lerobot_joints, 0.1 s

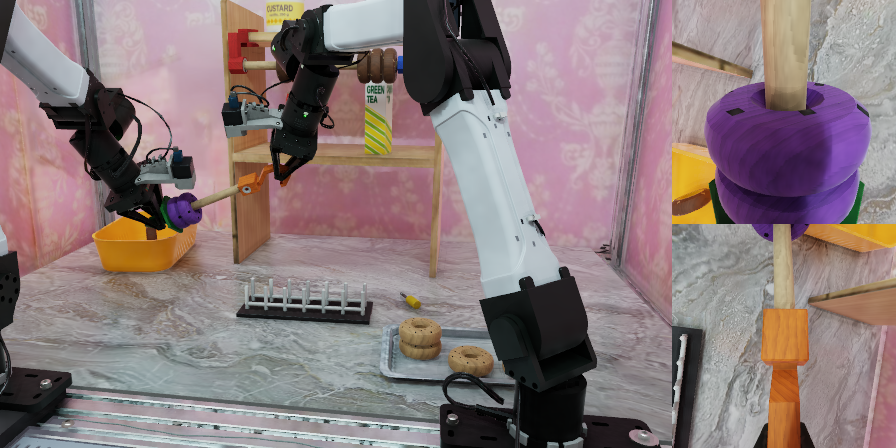R joints 42 118 116 -55 -5 -62, 381 48 210, 35 41 -84, 88 15 44, 13. L joints 3 91 62 -31 21 81, 384 265 120, 47 -33 -82, -88 -18 -43, 20. Camera -508 -185 358, 96 15 -25, 16 -99 0
{"right_j1.pos": 41.6, "right_j2.pos": 117.7, "right_j3.pos": 115.9, "right_j4.pos": -55.3, "right_j5.pos": -4.7, "right_j6.pos": -61.9, "right_grip.pos": 14, "left_j1.pos": 3.3, "left_j2.pos": 91.5, "left_j3.pos": 61.8, "left_j4.pos": -31.2, "left_j5.pos": 21.1, "left_j6.pos": 81.4, "left_grip.pos": 21}

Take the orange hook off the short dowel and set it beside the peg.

{"right_j1.pos": 41.9, "right_j2.pos": 117.9, "right_j3.pos": 116.8, "right_j4.pos": -56.2, "right_j5.pos": -4.2, "right_j6.pos": -61.8, "right_grip.pos": 0, "left_j1.pos": 3.2, "left_j2.pos": 91.5, "left_j3.pos": 61.8, "left_j4.pos": -31.2, "left_j5.pos": 21.0, "left_j6.pos": 81.3, "left_grip.pos": 8}
